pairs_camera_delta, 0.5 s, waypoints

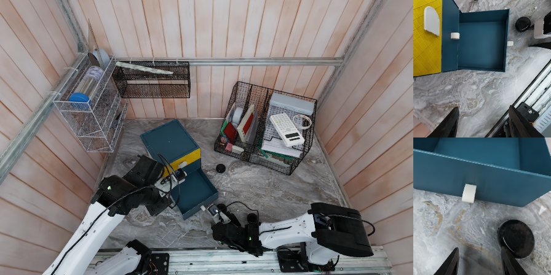R 43 340 831, -42 -3 91, 75 -57 33, 49. L -145 199 682, 21 30 93, 58 72 -37, 58. Camera 888, 0 -63 -78

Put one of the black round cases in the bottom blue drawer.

R: position x=+24 y=-26 z=-14 rotation rx=-17.3 ry=+3.1 rz=-15.7 grip=+16 | L: position x=+0 y=+0 z=+0 grip=-1
